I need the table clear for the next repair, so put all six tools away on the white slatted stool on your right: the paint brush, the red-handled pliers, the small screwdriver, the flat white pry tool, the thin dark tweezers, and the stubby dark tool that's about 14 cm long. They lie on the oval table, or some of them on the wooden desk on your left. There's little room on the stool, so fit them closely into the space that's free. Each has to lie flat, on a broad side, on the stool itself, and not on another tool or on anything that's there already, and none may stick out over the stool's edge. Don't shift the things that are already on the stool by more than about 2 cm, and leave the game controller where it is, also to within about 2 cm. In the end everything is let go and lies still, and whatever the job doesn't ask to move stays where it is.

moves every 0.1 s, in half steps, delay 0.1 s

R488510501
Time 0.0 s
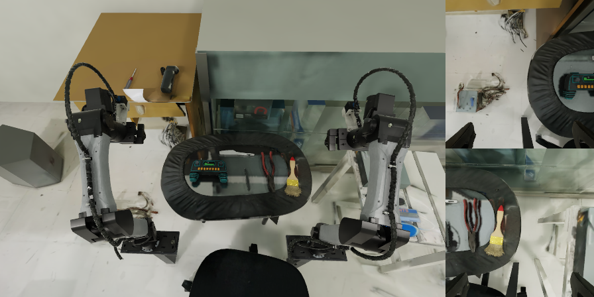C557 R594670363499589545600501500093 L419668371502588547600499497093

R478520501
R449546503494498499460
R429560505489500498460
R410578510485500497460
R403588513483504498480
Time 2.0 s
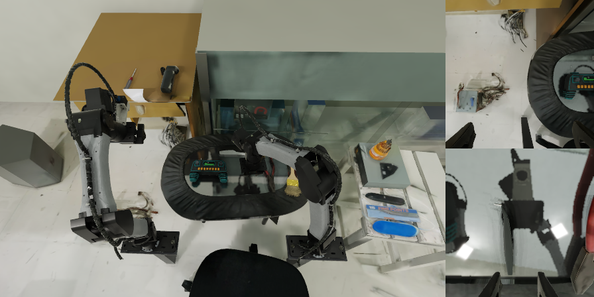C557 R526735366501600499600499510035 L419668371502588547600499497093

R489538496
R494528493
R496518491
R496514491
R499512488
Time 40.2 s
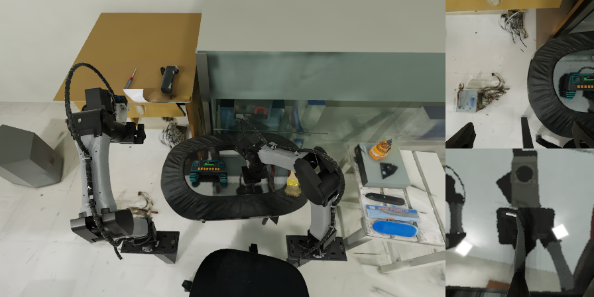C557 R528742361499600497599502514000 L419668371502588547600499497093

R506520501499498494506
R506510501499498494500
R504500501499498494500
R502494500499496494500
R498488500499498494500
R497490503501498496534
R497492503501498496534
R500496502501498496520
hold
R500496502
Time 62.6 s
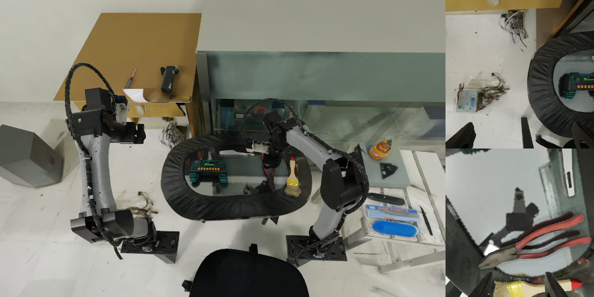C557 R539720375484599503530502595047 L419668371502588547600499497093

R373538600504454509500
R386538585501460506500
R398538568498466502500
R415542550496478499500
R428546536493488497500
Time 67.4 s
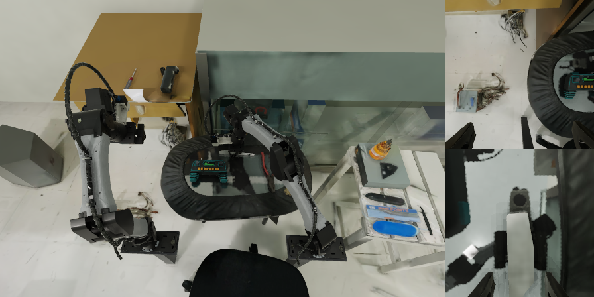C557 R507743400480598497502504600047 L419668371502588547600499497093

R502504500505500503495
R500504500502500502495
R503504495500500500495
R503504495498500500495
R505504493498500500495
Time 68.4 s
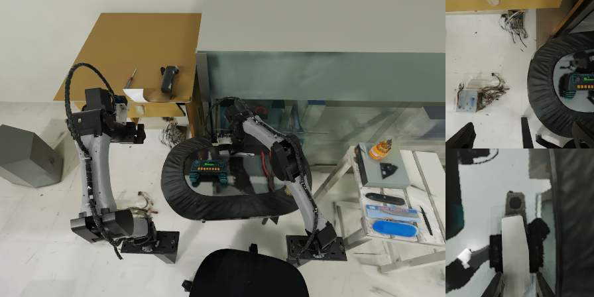C557 R507743401477597500502500600030 L419668371502588547600499497093

R508502490496500499495
R508502488496500499495
R508502490498500498495
R506502490498500498495
R508504490496500499495
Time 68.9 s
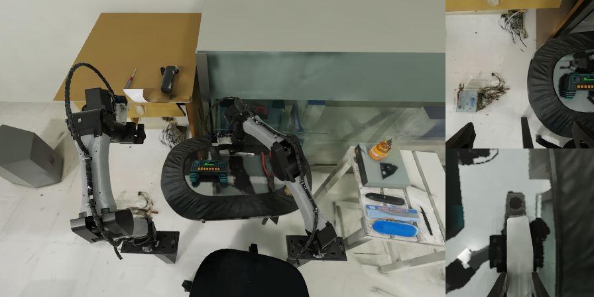C557 R507743401477597500502500600024 L419668371502588547600499497093

R508504488496500499495
R508504490496500499508
R508504490
R508502490
R508504488
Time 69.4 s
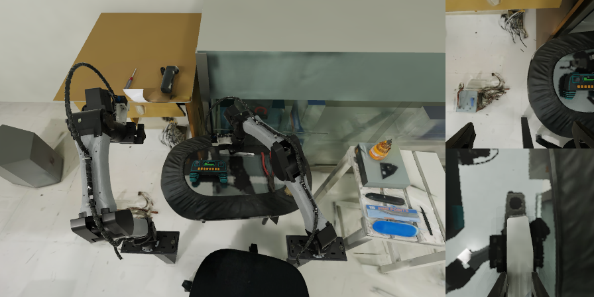C557 R507743401477597500502500600023 L419668371502588547600499497093

R508502490
R508502490
R508502488
R508504490
R508504490
R508504488
R508502490
R508502490
R508502490
R508502490
R506504490
R506502490
R506502490
R506502490
R506502490
R506502490
R507502492
R505502493
R505502493
R505502493
R505502493
R502478498
R498454502
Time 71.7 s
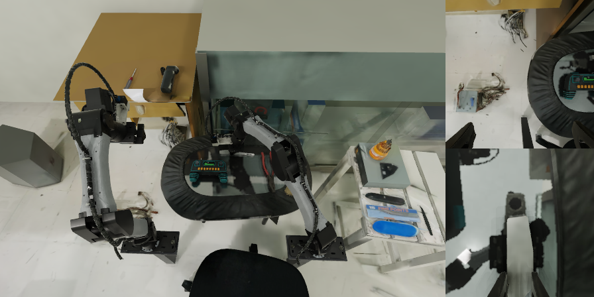C557 R507743401477597500502501600023 L419668371502588547600499497093

R499436504
R496432511
R528428490502502500500
R556424473499504496500
R598418452502518498500
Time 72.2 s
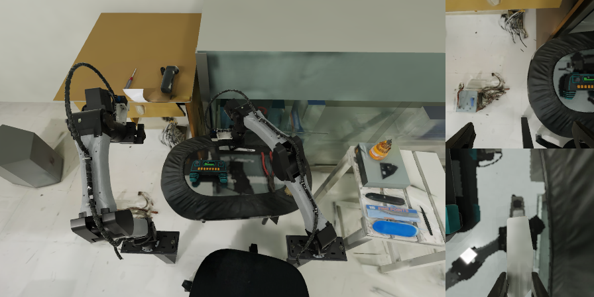C557 R508734398478597497502504600023 L419668371502588547600499497093

R623396452511532504500
R640394455518542506500
R632402469524546507500
R627422474524548505500
R630434467519548502500
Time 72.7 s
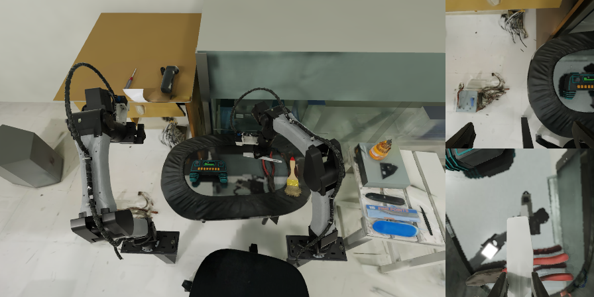C557 R534720381479598496522509597023 L419668371502588547600499497093

R635436462516548500500
R638434459518548498500
R641434454516546497500
R644436446511546495500
R647440441509544494500
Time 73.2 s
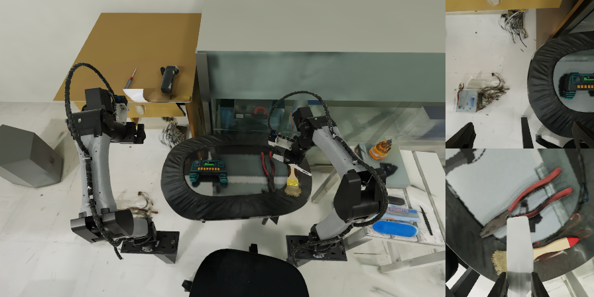C557 R562709369478597508552505585023 L419668371502588547600499497093

R647442433505542493500
R646444429505538493500
R646444427503536493500
R646444427503534493500
R645438431503532493500
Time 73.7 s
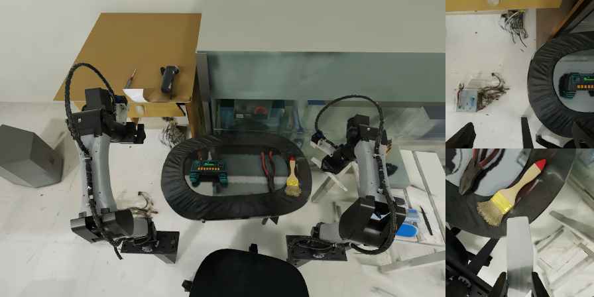C557 R593700354483597515579504561023 L419668371502588547600499497093

R644432439505530493500
R643432442505528495500
R643440444505528493500
R645442443508528490500
R648456447510528488500
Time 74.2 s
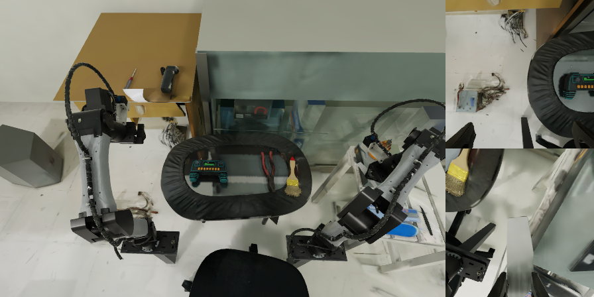C557 R624689342491597521594501533023 L419668371502588547600499497093

R655468449509530486500
R654498456504530491500
R653518460499532496500
R640534467498526500500
R631540471498520500500
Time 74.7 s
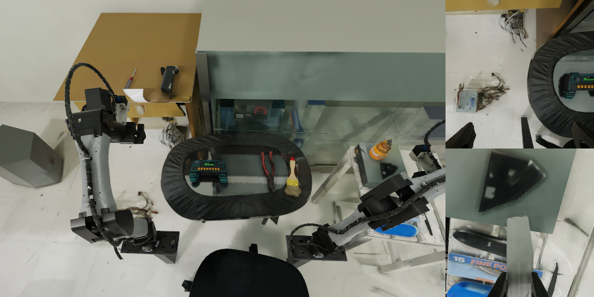C557 R653689331497597523600502508023 L419668371502588547600499497093

R611540475499510496500
R600538478500504490500
R576536483499500488500
R563534488501498485500
R552526493501496485500
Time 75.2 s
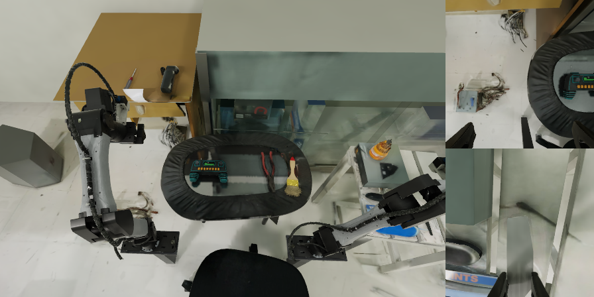C557 R670700327494597522600506500023 L419668371502588547600499497093

R539524493499496488500
R534518495500498490500
R527510494500498492500
R525504492500498492500
R521502493498498492500
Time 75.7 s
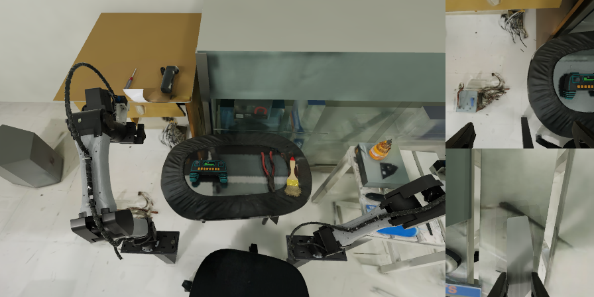C557 R673704327497597523600503501023 L419668371502588547600499497093

R519502494499500494500
R519502494499500494500
R519502494499500494500
R519502494499500494500
R519502494499500494500
R519502494499500494500
R517500494
R514498497499498494500
R510494498
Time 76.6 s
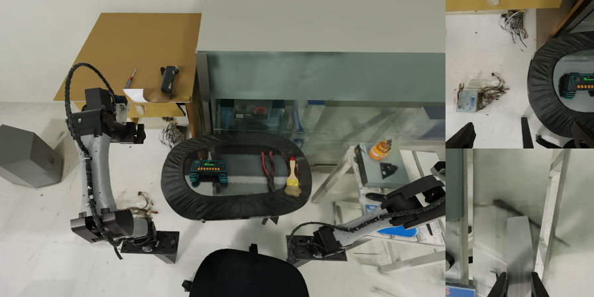C557 R675705326497597523600503500023 L419668371502588547600499497093

R508492498
R508492498
R506492499
R508492498
R508492498
R508492498
R508492498
R508492498
R506494499
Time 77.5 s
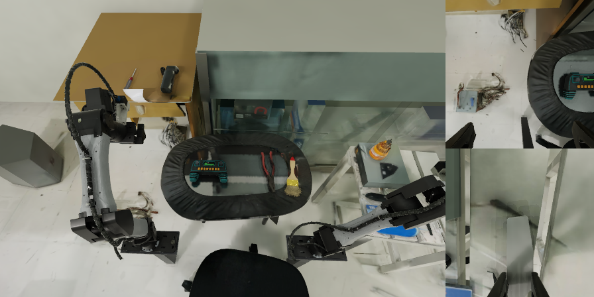C557 R675705326498597523600502501023 L419668371502588547600499497093

R503498497
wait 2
R499504496
R497508495
R495514495
R492520493
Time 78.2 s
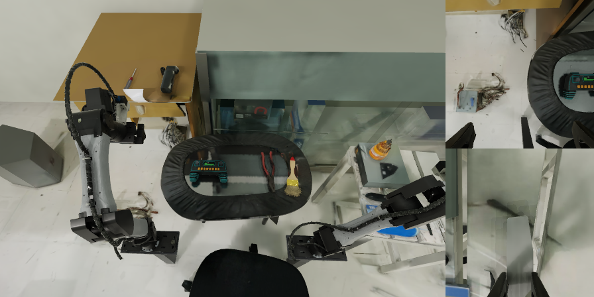C557 R676705326499597523600501502023 L419668371502588547600499497093

R492518493
R494512493
R497506495
R495504495
R495500497
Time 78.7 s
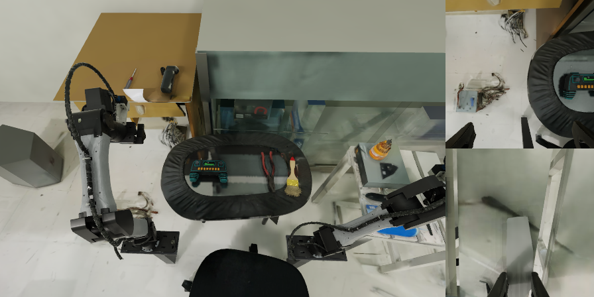C557 R676709326497597522600502502023 L419668371502588547600499497093

R493496497
R493496497
R493496497
R493496497
R493496497
R495496497
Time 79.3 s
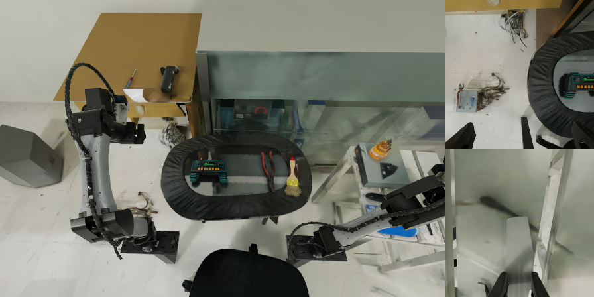C557 R676709326498597523600501502023 L419668371502588547600499497093

R495496497
R497496497
R495496497
R495496497
R495496497
R495496497
R495496497
R495496497
R498496498
R498496498
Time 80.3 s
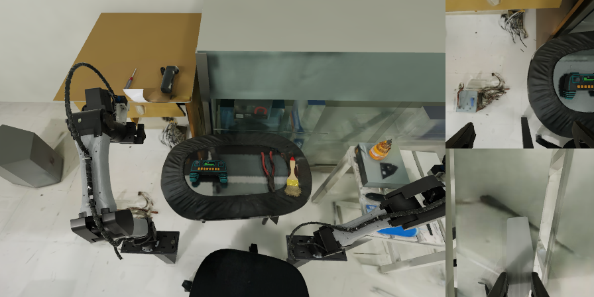C557 R676709325499597522600500502023 L419668371502588547600499497093

R498496498
R498496498
R498496498
R498496498
R498496500
hold
R498496500
R498496500
R498496500
R498496500
R498496500502500502514
R498496500502500502511
R498496502502500500505
R499496504
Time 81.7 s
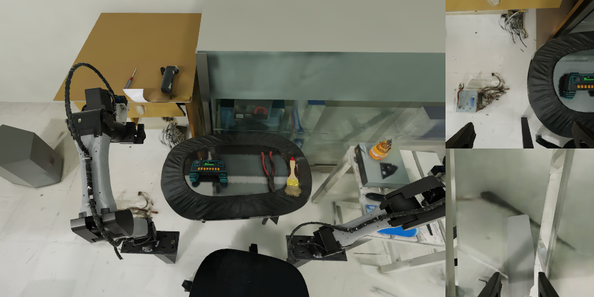C557 R675709325499598522600501501035 L419668371502588547600499497093

R499496504
R499498504
R501500504
R501482506
R503462505
